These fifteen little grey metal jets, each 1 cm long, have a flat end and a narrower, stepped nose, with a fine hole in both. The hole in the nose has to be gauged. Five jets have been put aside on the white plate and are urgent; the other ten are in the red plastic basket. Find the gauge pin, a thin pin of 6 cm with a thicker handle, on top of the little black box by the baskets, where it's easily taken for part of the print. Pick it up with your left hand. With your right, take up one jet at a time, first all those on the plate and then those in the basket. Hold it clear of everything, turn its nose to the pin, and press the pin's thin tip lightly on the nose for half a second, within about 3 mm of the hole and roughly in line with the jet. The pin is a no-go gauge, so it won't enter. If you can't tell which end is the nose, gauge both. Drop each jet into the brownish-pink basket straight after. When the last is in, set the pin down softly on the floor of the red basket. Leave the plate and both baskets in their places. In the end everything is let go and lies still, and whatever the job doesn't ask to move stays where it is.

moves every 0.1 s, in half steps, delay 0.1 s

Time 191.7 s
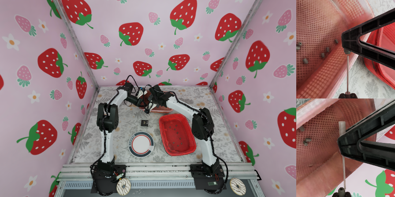C551 R506686398471575560425444534005 L498690388581558495539438432004

L498506499
L500506497
L500506497
L500506497
L500506497
L498504496
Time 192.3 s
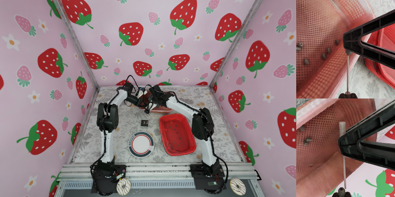C551 R506686398472575560425444535005 L498691388582558495539439431004

L498502496
L498500496
L500496497
L500496497
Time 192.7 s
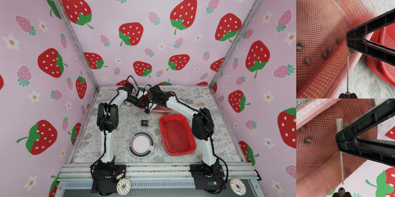C551 R506686398472575559425444535005 L498692388581558495540439431004

L500496497
L500496497
L498496499
L498494499
L498494499
L498494499
L498494499
L498494499
L500494500
